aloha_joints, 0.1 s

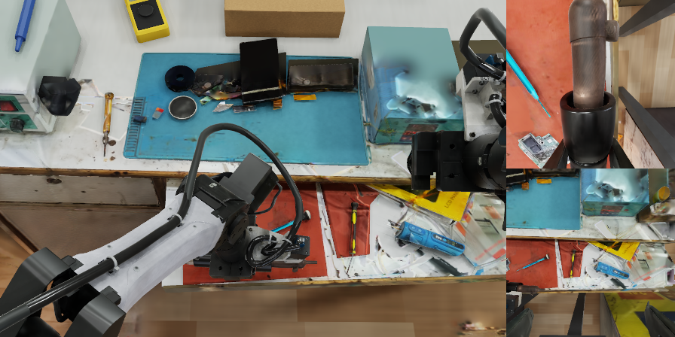R joints -13 78 99 -84 -5 -12, 278 -253 315, 46 0 -89, 1 -100 1, 92. L joints -36 96 58 -48 10 57, 227 4 54, -2 -19 -98, -100 6 1, 33. Camera 6 -2 837, 45 -1 -89, 0 -100 1
[-0.632, 1.672, 1.021, -0.832, 0.175, 0.989, 0.36, -0.228, 1.366, 1.720, -1.468, -0.096, -0.217, 1.00]

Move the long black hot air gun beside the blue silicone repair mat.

[-0.625, 1.676, 1.033, -0.835, 0.180, 0.996, 0.00, -0.228, 1.366, 1.720, -1.468, -0.096, -0.217, 1.00]
